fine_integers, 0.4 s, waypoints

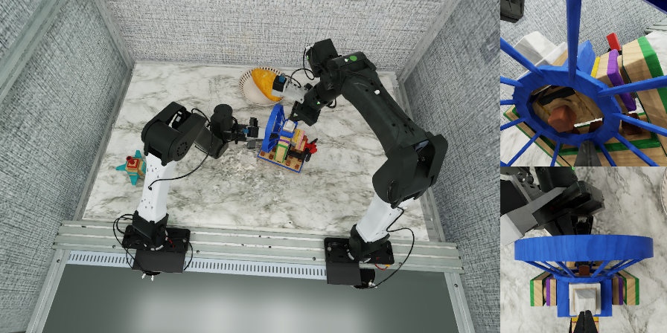R 327 -87 225, 12 42 -90, 95 -32 -2, 0. L 333 -45 112, -4 -100 -3, -86 5 -51, 0. Camera -173 11 865, 46 3 -89, 6 -100 0
32675,-8652,22497,-22925,-16363,-5085,0,33305,-4460,11249,8898,-16270,15438,0

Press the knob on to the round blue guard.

32491,-8614,21618,-22878,-16352,-5120,0,33306,-4457,11234,8901,-16269,15435,0
